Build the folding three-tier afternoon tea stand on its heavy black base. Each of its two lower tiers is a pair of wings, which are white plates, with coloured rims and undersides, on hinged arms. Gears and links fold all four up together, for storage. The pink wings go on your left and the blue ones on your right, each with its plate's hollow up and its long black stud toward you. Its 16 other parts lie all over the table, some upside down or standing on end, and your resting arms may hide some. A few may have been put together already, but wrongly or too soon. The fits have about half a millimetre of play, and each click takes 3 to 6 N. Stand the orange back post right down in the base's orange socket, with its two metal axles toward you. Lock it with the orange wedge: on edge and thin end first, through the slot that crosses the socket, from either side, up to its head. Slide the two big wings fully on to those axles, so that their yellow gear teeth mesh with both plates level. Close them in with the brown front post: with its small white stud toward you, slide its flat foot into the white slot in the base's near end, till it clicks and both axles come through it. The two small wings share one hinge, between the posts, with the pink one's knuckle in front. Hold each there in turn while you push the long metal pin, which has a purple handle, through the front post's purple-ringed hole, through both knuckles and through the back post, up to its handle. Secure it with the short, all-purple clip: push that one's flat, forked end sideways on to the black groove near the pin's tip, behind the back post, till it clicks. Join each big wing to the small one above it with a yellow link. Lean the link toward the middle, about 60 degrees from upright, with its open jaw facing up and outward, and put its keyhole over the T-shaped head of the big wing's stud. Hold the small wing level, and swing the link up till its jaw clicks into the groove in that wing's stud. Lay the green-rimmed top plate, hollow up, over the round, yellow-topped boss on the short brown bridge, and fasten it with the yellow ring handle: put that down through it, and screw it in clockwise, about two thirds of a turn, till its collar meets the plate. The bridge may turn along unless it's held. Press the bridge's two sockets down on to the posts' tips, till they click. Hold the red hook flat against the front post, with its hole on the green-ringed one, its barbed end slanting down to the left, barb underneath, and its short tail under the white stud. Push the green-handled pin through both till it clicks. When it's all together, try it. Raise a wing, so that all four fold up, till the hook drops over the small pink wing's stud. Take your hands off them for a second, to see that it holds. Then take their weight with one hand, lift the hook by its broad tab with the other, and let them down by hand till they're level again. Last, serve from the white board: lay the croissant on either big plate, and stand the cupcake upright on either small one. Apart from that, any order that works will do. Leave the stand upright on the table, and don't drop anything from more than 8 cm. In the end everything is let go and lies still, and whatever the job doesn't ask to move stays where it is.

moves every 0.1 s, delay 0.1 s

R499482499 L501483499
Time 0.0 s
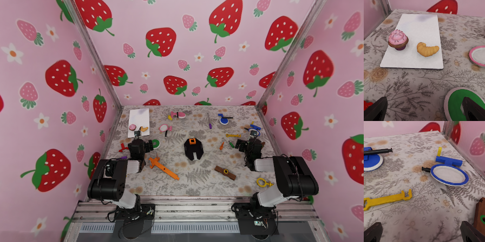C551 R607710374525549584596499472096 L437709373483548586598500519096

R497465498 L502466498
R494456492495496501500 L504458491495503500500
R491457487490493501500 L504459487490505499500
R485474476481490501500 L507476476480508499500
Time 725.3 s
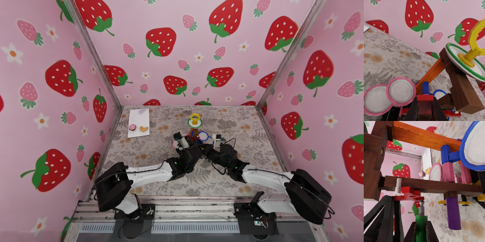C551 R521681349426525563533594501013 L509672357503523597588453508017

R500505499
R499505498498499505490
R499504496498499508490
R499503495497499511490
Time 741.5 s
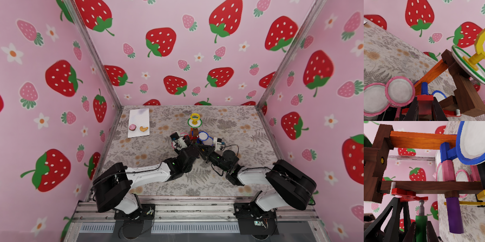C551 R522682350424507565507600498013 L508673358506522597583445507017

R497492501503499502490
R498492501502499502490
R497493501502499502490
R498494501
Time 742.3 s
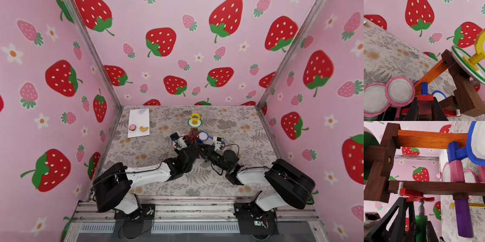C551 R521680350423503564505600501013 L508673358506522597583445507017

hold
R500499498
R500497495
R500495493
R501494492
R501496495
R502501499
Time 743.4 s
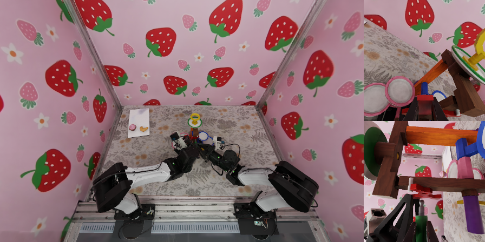C551 R521677349423501563503600503013 L508673358506522597583445507017

R501505504
R500506503498500498490
R500507502498500498490
R500507501498500498490
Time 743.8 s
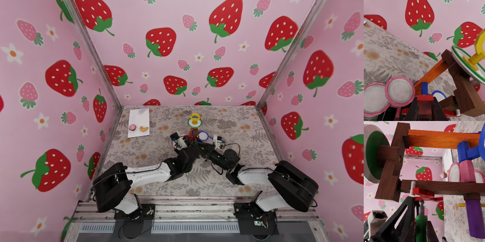C551 R521676350423501564503600503013 L508673358506522597583445507017

R500506500498500498490
R500506500
R500505500
R500505500
R500504500
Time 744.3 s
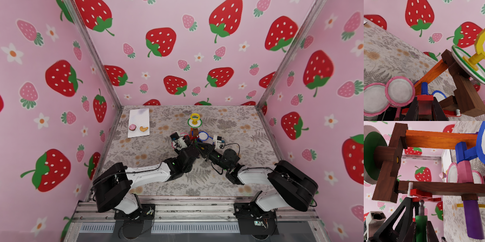C551 R521677350423502564504600502013 L508673358506522597583445507017

R500502500
hold
hold
hold
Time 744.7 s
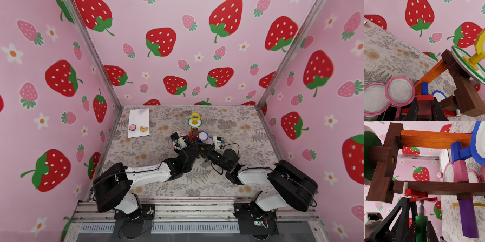C551 R521678350423504564505600501013 L508673358506522597583445507017

hold
L501501499
L501501498
L501501498
L500502498
L500502498
L500502498
L499502498
L499502499
L499502499
L499502499
L499502499
L499502500
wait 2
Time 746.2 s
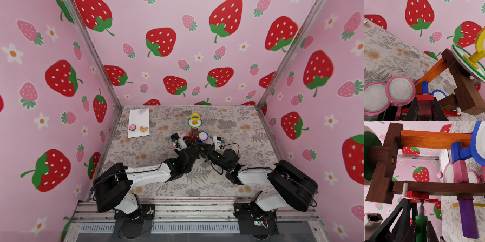C551 R521678350423504564505600501013 L508673357506522597584446507017

hold
L500500500
L500500499
L500500498
L500500497
L500500497
L500500497
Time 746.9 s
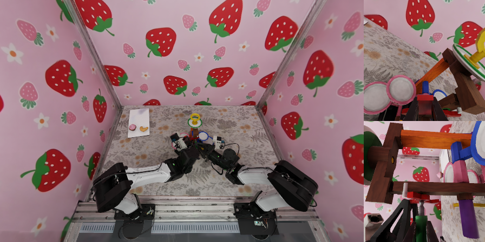C551 R521678350423504564505600501013 L508674357505522597584446508017

L500499497
L500499497
L500499498
L500499498
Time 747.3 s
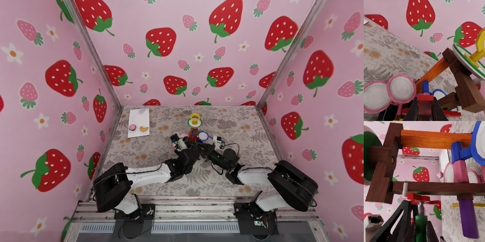C551 R521678350423504564505600501013 L508674356505522597583445508017

L500499498
L500499498
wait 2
R500499501
hold
R500500502
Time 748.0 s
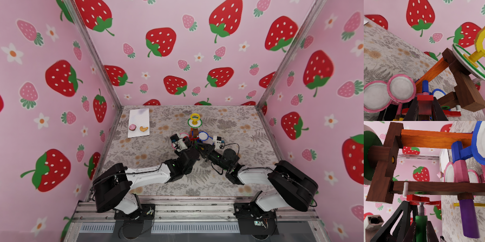C551 R521678350423503564505600501013 L508673356505522597583445508017

R500500503
R500500504
R501500504 L501500501
R501500504
R501501505 L502500502
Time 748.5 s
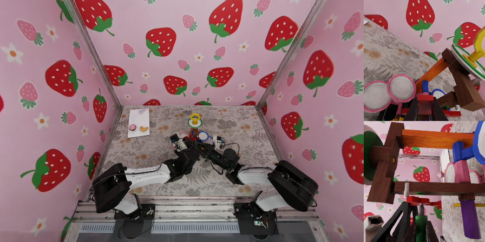C551 R521678350423503563505600501013 L508673356505522597583445508017

R501501505 L501499502
R501500505 L501499503
R501500505 L501499503
R501500505 L501499503
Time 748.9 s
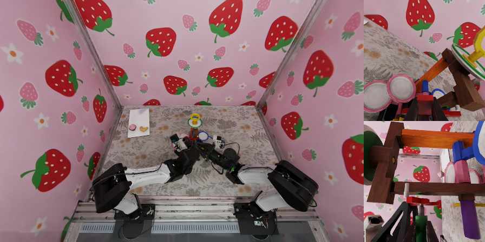C551 R521678350422503563505600501013 L508673356505522597583445508017

R501500505 L502499502
R501501504 L502499502
R501500504 L502499502
R500501503 L502499502
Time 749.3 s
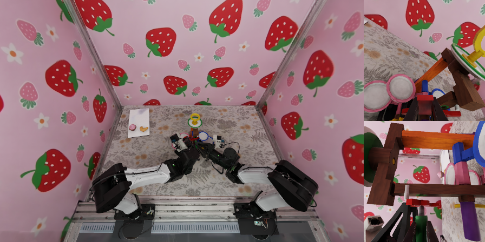C551 R521678351422503563505600501013 L508673356506522597583445507017

L501499502
hold
hold
hold
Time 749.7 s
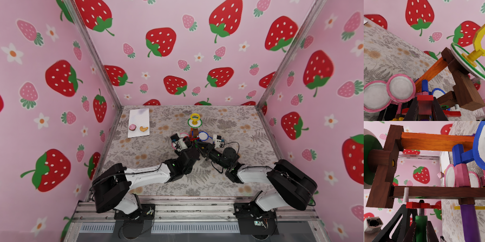C551 R521678352423503563505600501013 L508673356506522597584446507017

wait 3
R500501500
L501500501
R500501501 L500500502
L500500502
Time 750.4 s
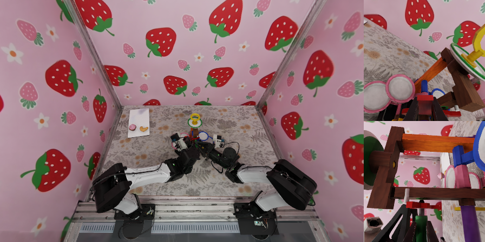C551 R521678352423503564505600501013 L509673356506522597584446507017

R500501502 L500499502
R499500502 L500498503
R499499503 L500498503
R500499503 L500498503
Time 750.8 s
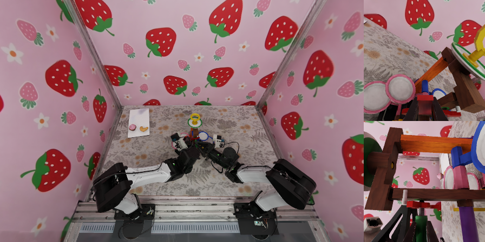C551 R521678352423503564505600501013 L509673357506523597584446507017

R500499502 L500497502
R499499501 L500498501
L500498501
hold
hold
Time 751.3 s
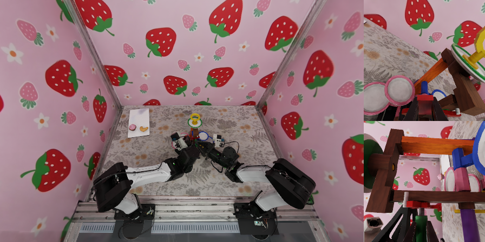C551 R521678353423503564505600501013 L509673357506522597584446507017

hold
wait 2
R500501501
R500501502
R500500503499499500490
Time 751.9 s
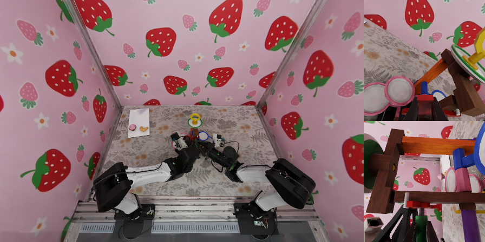C551 R521678353423503564505600501013 L509673358506522597584446507017

R500501504
R500500504498499499490
R499501504
R499501504
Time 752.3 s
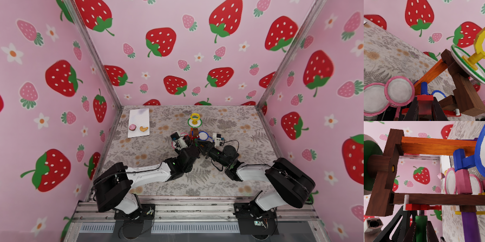C551 R521678354422503563505600501013 L509673358506522597583445507017

R499501504
R499501504498500500490
R499501504
R500501502
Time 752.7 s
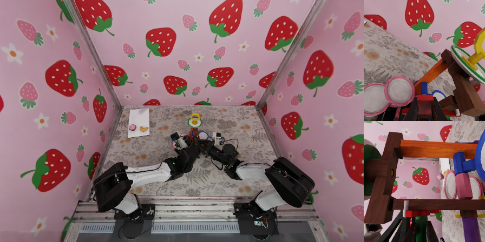C551 R521678355422504563506600500013 L508673358506522597583445507017

hold
hold
hold
hold
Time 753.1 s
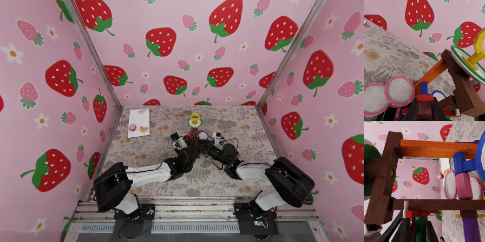C551 R521678355422505562506600500013 L508673358506522597583445508017

hold
hold
hold
hold
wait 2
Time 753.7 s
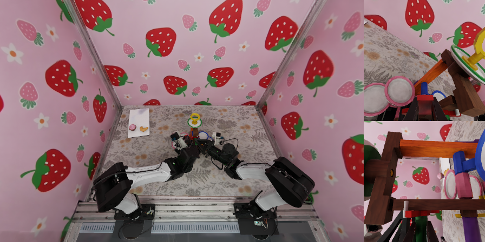C551 R521678356422505562505600499013 L508673358505522597583445508017

R500501500499500500525 L501500499500500500524
R499501500500500500525 L501500499500500500524
R499502499500500499519 L500500499500500500520
R501506497
R507507491 L499498490
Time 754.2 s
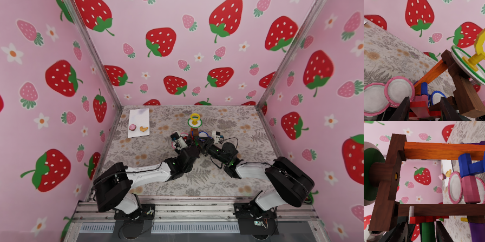C551 R520676357422503563504600500036 L508673358506522597583445508040

R512507486 L499496480
R520507479 L497494471
R526507472 L491491466
R519508476499498498500 L488491470500497501500
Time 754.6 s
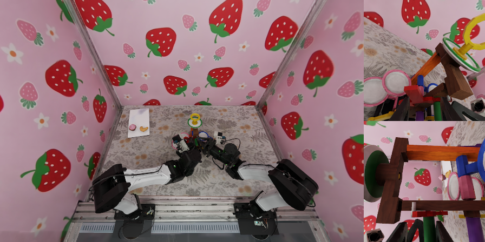C551 R524676355423503564504600500036 L511671352510522597583445504040

R510509483498497498500 L488494475498496504500
R502512488498496498500 L490497485493499510500
R501514489497496497500 L493494492490502515500
R501513489498497497500 L496490498488506517500
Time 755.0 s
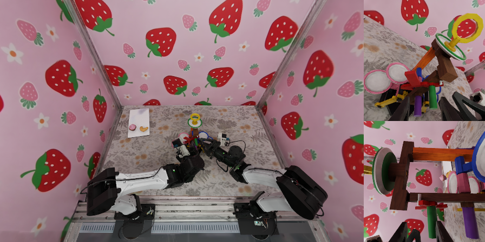C551 R527674353423502564503600501036 L512669345510526596585448505040

R502513490498497497500 L500493499485509519500
R502510491498498498500 L501497502484511521461
R501505493 L502500505483512523461
R500500497 L503505509482513525483
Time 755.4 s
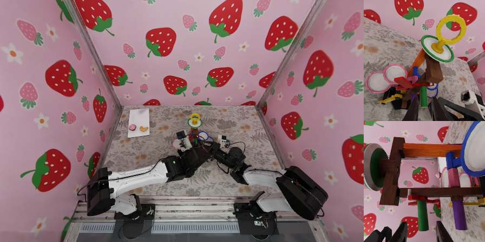C551 R528678351422506563506600498036 L515661346515537592591458503009

R499499498 L505508511481513526500
L504507512482513525500
L503507512482513524500
L500507511484513522500
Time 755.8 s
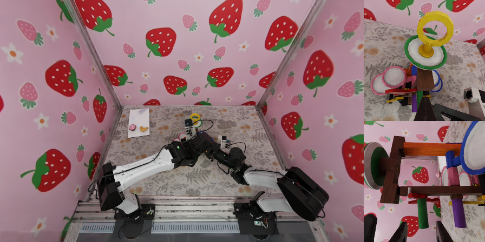C551 R528678350422506563506600498036 L519658352516553583597475497000

L499508510485511519500
L496510504489509515500
L496509503490507513500
L495508502492506512500
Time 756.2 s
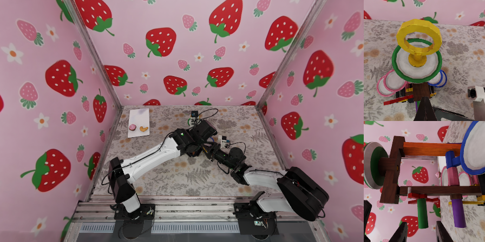C551 R528678350422506563506600498036 L521658356516565575599487490000

L497504506493505511500
L495504504494504509500
L495504504494503509500
L495504504494503509500
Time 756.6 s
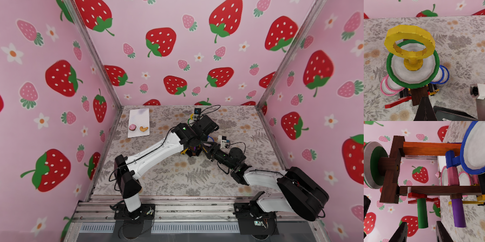C551 R528678350422506562506600498036 L522657358515570570599493486000

L496504506495503508500
L494505504495502507500
L492506502496501506500
L493505500497501505500
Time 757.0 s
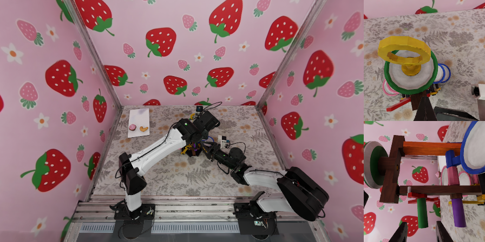C551 R528678350422506562506600498036 L523657359514573567599497483000

L494505500498500504500
L494505500499500504500
L495504501499500503500
L495504501
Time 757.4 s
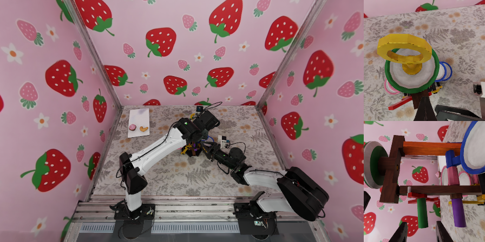C551 R528678350422506562506600498036 L522657359513574566598498482000

L496503501
L498503501
L499502500
L499502500
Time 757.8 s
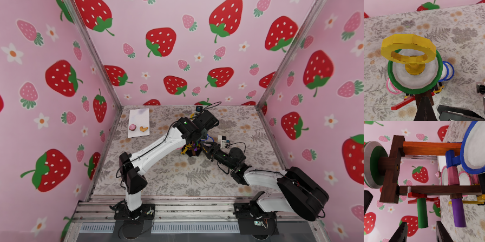C551 R528678350422506562506600498036 L521657359512575565598500482000

L499502500
L500502500
L500502500
L499502500
L500502500
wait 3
L501505499
L502509499
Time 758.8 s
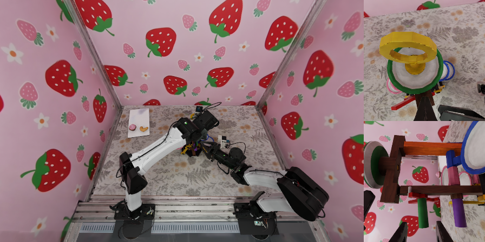C551 R528678350422505562506600498036 L521658359511575565598500482000

L502508499
L503502500502500499500
L504499500503500498500
L503500500503500498500
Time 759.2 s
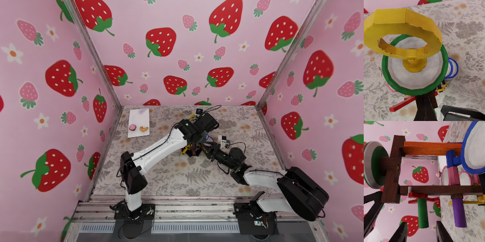C551 R528678350422505562506600498036 L521663359509577564598503482000

L502500500503499498500
L501499499502500498500
L500501498
L500503497
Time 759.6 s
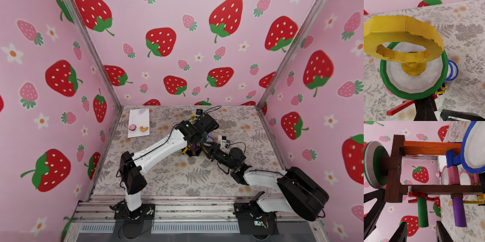C551 R528678350422505562506600498036 L521663360510575565599502483000

L500505496
L501505496
L500505496
L500505496
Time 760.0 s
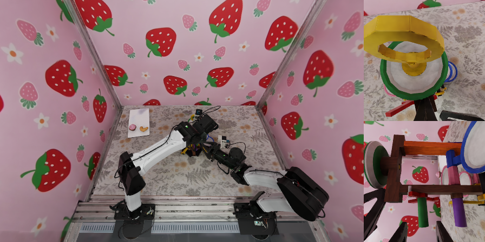C551 R528678350422505562506600498036 L521663360511574566599500483000

L500505496
L500505496
L500505496
L499505496
L499505496
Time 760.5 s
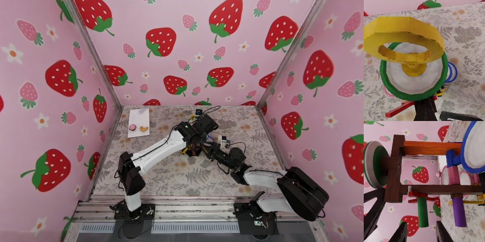C551 R528678350422505562506600498036 L521663360511574567599500483000

L499504496
L499504497
L499504497
L499504497
L500503497
L499504498
L499503498
L499503498
L499503498
L499503498
L499503499
L499503499
L499503499
L499503499
L499503499
L499502499
L499502499
L499502499
R514506504505498495464 L500495496
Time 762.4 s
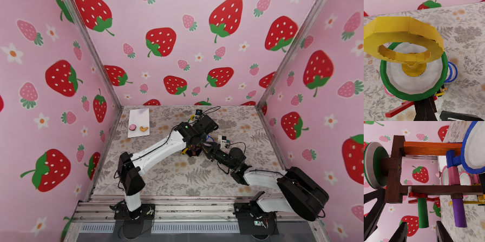C551 R528678350422505562506600498036 L521663360511573567599501483000

R527512507510496491464 L501488493
R525511506509496492486 L501488493
R522513504512493489500 L503483488
R518514501515489487500 L505478483502499497500
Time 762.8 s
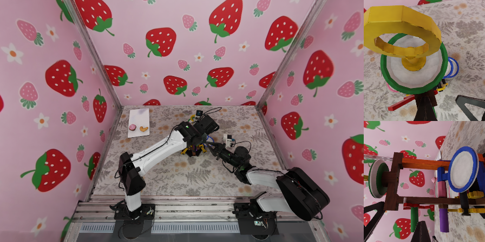C551 R536680353423506564512599504000 L521663357509576564598504482000

R522520504517489483500 L502479481506496492500
R522522505519489482500 L499477484511493485500
R515520502520487482500 L493475493517488477500
R513520502521486482500 L491467501524485470500
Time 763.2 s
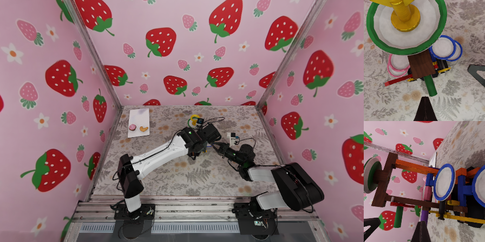C551 R544686356420510560526595518000 L518670347505581559598508481000

R512518504522487482500 L495462508528483465500
R511515506523487482500 L499462512530482463500
R510513509523487482500 L501464516530481462500
R510515509523487482500 L500466517530481462500
